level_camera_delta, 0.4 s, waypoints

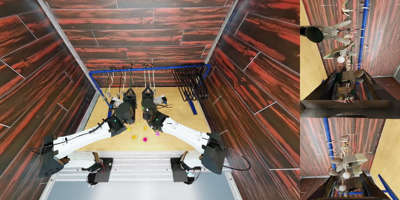R -15 439 417, -2 2 100, 0 100 -2, 53. L -118 421 389, -7 -3 100, 1 -100 -3, 53. Camera 796, 0 79 62, 100 0 0

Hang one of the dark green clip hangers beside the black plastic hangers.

R500500500500500500489 L496474476499499502489
